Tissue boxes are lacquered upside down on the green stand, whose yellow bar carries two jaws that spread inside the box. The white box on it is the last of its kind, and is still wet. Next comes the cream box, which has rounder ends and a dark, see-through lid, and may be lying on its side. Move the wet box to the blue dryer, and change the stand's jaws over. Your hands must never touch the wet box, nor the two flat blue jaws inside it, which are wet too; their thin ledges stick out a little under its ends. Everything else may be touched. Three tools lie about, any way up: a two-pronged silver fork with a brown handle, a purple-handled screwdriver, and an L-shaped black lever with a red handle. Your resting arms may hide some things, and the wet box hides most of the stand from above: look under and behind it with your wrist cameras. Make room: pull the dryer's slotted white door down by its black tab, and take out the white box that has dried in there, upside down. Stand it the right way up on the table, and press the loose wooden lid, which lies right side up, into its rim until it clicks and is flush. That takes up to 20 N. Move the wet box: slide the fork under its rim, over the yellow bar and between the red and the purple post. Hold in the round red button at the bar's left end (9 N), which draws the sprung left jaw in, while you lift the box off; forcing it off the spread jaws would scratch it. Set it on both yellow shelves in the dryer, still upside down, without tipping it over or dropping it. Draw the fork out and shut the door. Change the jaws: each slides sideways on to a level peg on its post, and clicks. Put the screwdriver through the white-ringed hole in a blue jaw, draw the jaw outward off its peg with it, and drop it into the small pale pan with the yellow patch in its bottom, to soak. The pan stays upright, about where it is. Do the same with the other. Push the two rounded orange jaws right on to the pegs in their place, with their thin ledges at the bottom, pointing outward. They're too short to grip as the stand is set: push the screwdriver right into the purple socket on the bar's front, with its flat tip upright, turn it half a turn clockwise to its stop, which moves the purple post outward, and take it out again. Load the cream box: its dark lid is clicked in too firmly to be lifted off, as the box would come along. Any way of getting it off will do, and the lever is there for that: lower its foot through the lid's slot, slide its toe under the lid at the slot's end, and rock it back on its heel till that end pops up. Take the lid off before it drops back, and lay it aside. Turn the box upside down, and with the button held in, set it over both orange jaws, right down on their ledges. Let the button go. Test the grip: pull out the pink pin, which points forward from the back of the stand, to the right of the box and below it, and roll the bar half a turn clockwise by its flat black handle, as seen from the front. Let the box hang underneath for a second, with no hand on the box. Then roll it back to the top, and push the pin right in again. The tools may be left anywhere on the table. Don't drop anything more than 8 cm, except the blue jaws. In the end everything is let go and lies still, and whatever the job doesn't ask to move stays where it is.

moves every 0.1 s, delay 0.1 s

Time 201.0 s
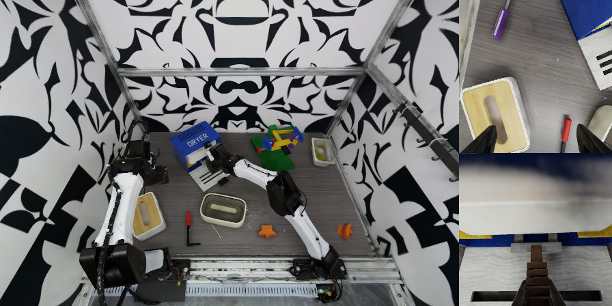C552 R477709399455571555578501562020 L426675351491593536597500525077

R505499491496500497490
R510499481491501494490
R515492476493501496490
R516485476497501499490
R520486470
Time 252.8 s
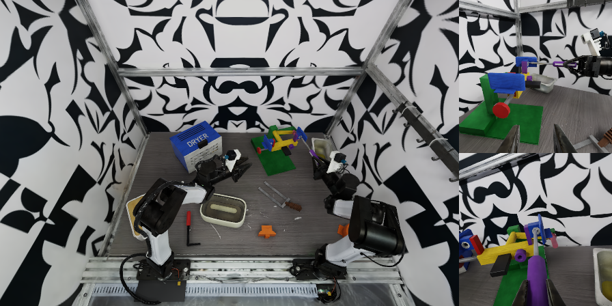C552 R599674382472498596594519528020 L523671373589495545545500411033

R500505504492500521490
R500505504494500513490
R499505504499501498490
R500503502503501486490
R500503501507501473490
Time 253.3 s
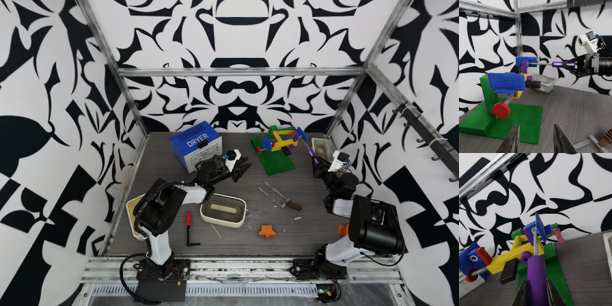C552 R598675382472499596587541526020 L523671373589495545545500411033

R500503501510501464490
R500502501512501461490
R500502501512501461490
R500502501511501464490
R500501501510501467490
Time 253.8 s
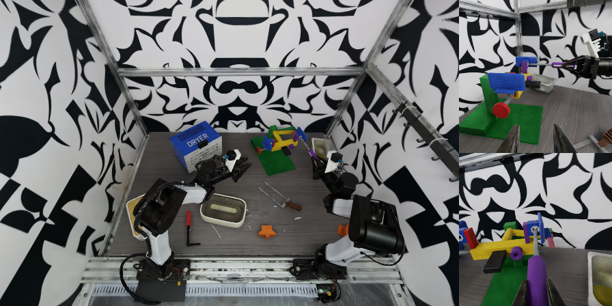C552 R598675383472499596596504528020 L523671373589495545545500411033

R500500501508501476490
R500500501505500483490
R500500501501500497490
R500500501498500508490
R499501501496500514490
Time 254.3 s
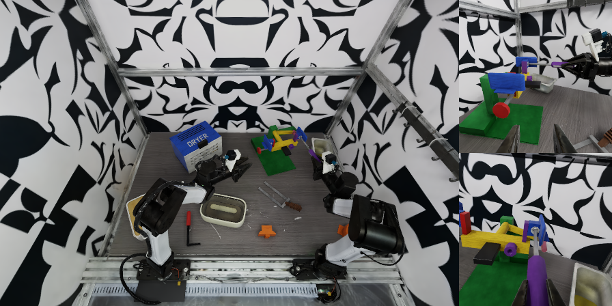C552 R598675383472499596595483527020 L523671373589495545545500411033

R499501501495500516490
R500501501496500512490
R500501501497500508490
R500501501499500504490
hold
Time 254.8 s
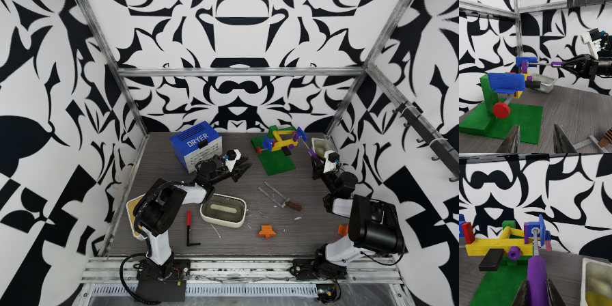C552 R598674383472499596596497528020 L523671373589495545545500411033

hold
hold
hold
R498501513500501500490
R495500525500503500490
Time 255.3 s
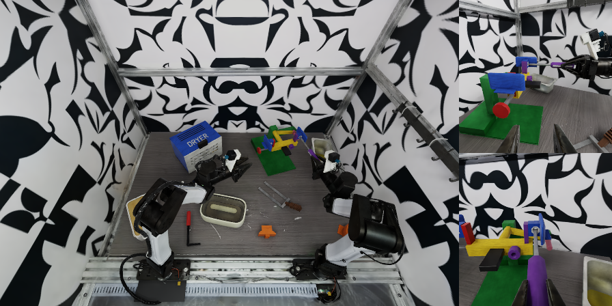C552 R598675383472499596596499528020 L523671373589495545545500411033

R493499531500501500490
R494500528
R503498517501499500490
R511495508502497499490
R519492504503497500490
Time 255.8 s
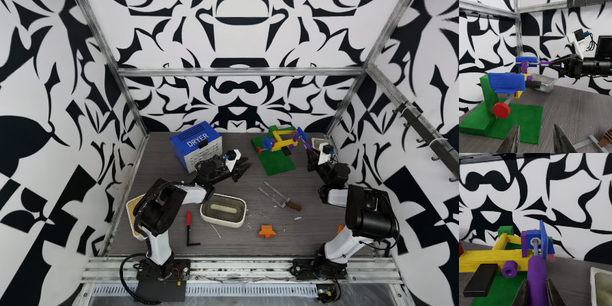C552 R595675394472499596596499528020 L523671373589495545545500411033

R524489503505498500490
R529491505505501501490
R530492505505503501490
R519492503504502500490
R508493500503500499490
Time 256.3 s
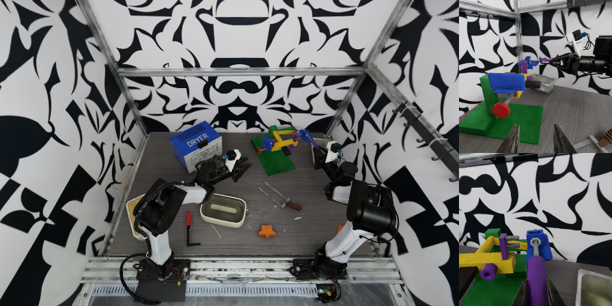C552 R605674396473496596596500527020 L523671373589495545545500411033

R501494498503498499490
R501494498503498499490
R501495498
R502496499
R502497499
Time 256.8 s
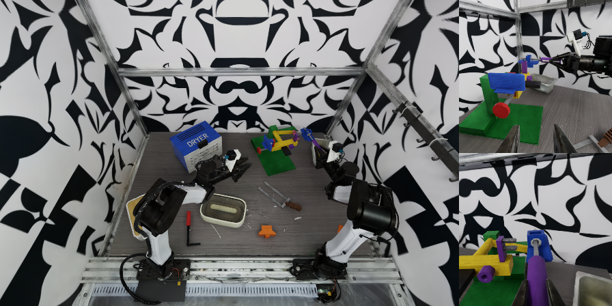C552 R605673396473495596596500528020 L523671373589495545545500411033

R502498500
hold
hold
hold
hold
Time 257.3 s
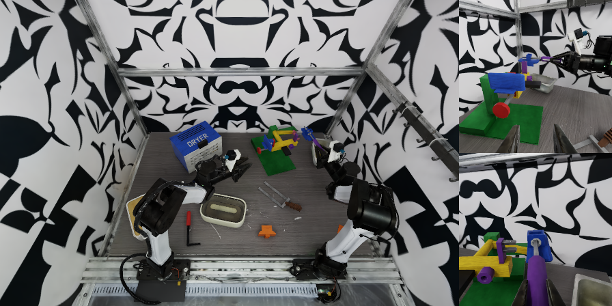C552 R606672396472493596596499528020 L523671373589495545545500411033

hold
hold
R517506492498512500490
R534511485496523500490
R542511479496528500490
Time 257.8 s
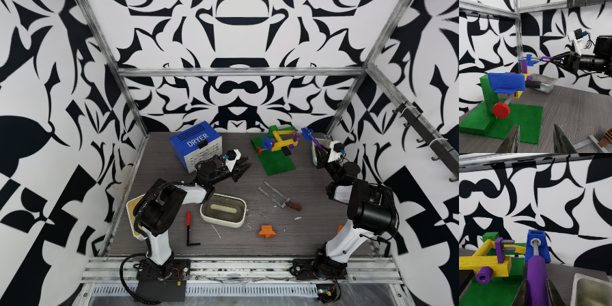C552 R607674396475494597597500525020 L523671373589495545545500411033

R543502477498528499490
R540497479498526498490
R537501479497525498490
R532508481490521499490
R528513483485518499490
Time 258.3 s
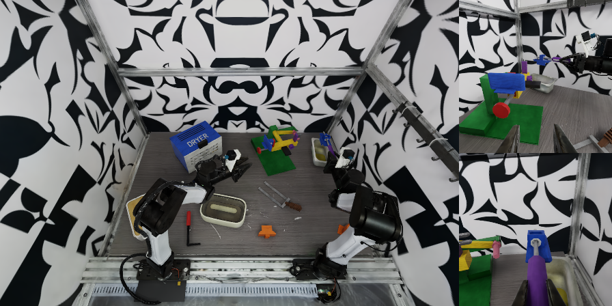C552 R621676389505498600600501495020 L523671373589495545545500411033

R514521484474511501490
R501530485466504502490
R495532487461501504490
R494533488459500504490
R495533488457500505490
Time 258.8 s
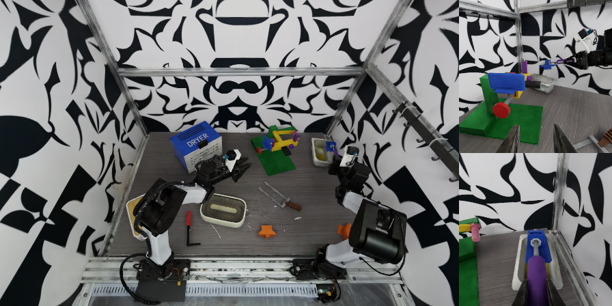C552 R626678385515521597599501484020 L523671373589495545545500411033

R494530489455500505490
R492523492456499505490
R492521494456499505490
R492525494459499505490
R492525492462498505490
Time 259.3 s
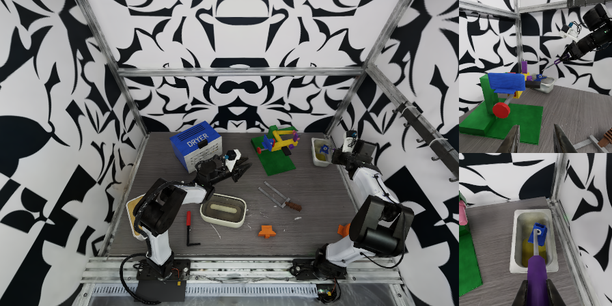C552 R628677391513561578599500483020 L523671373589495545545500411033

R494519494470498504490
R497510499478499503490
R495508494485498502490
R492509490489498501490
R490512487491498501490
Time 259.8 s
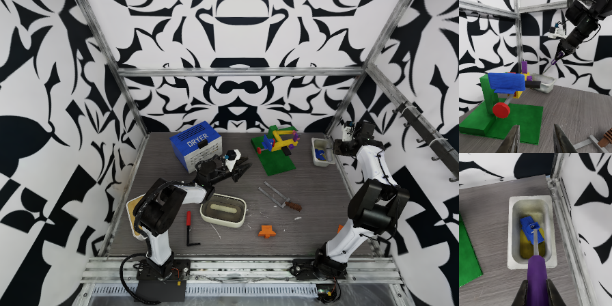C552 R630677396511578562598500483020 L523671373589495545545500411033

R491510489492498500490
R492508492494498500490
R493506493495498500490
R494504495496498499490
R497503496497498499490
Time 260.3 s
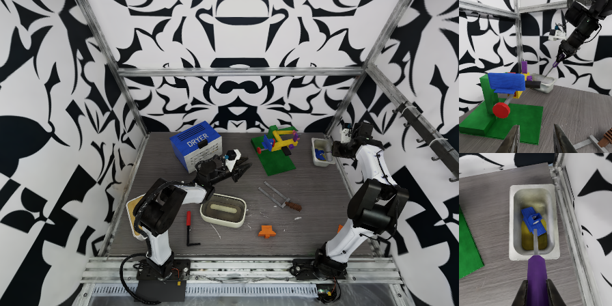C552 R628680393510582557599500483020 L523671373589495545545500411033

R499501498
hold
hold
hold
hold
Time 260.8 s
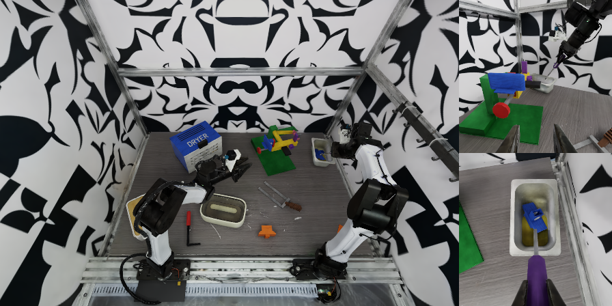C552 R628680392509583555599499485020 L523671373589495545545500411033

hold
R495489492500499501490
R489479484499498502490
R478464478510496500490
R468449475521495496490
R451447467530491495490
R442451468536489495490
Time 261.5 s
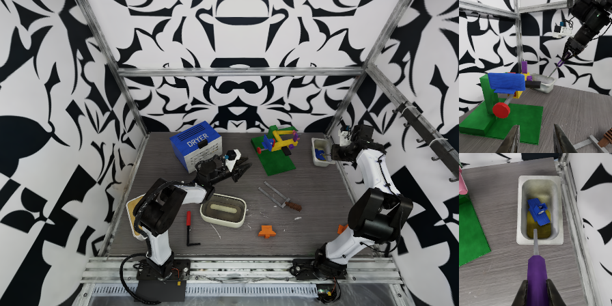C552 R622674385509580560599498488020 L523671373589495545545500411033

R439465466537489497490
R439474464537490498490
R441477463538490501490
R443477462539490504490
R450479464537491506490
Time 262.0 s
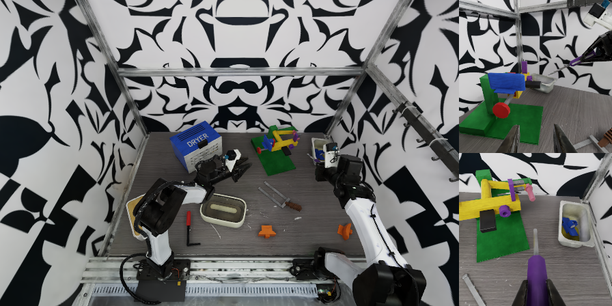C552 R595668366499551586600494505020 L523671373589495545545500411033

R455481466535492508490
R461485471533492510490
R466488474531493511490
R472490481529493512490
R475489486528492512490
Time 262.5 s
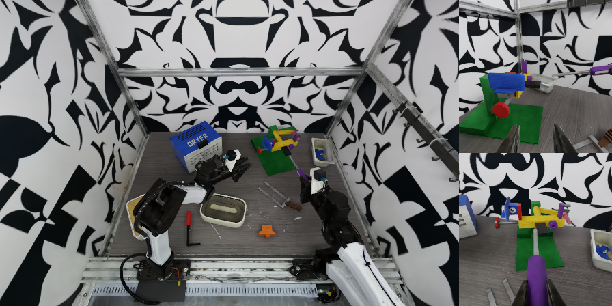C552 R575669351480517597598496521020 L523671373589495545545500411033

R486500502519495509490
R492508513512497506490
R492503526508498505490
R489494530509498505490
R485477529513499506490
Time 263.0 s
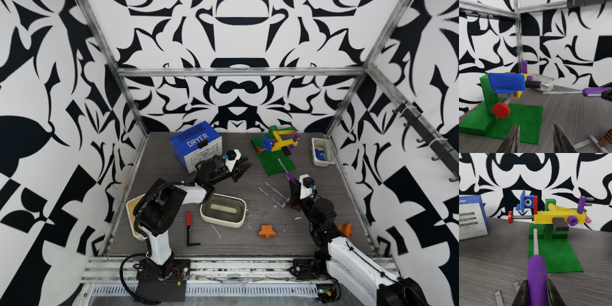C552 R568682356473513596596497527020 L523671373589495545545500411033

R482463529516499507490
R481454523519499508490
R484461518515501507490
R492472508511502506490
R498478503509502505490
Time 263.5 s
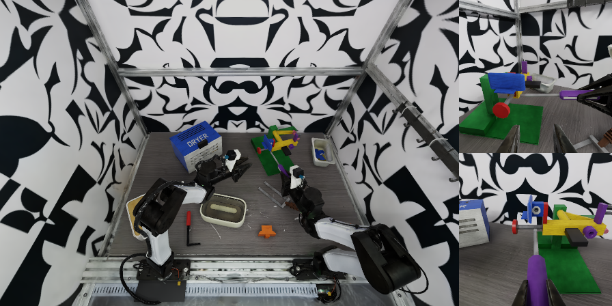C552 R561680366471507595595497530020 L523671373589495545545500411033

R503482500507502505490
R503486499506502504490
R503487499505501504490
R502488499505501504490
R502491498503501503490
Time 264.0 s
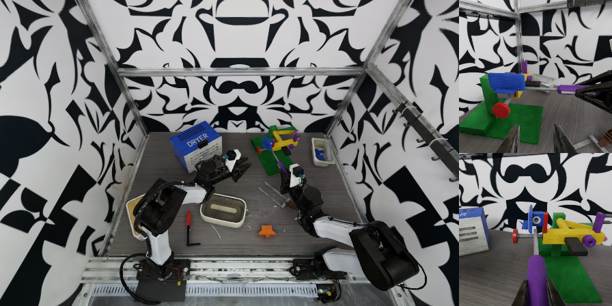C552 R560677367472502596596498528020 L523671373589495545545500411033

R501494498502501502490
R501498498
R500499498
hold
hold
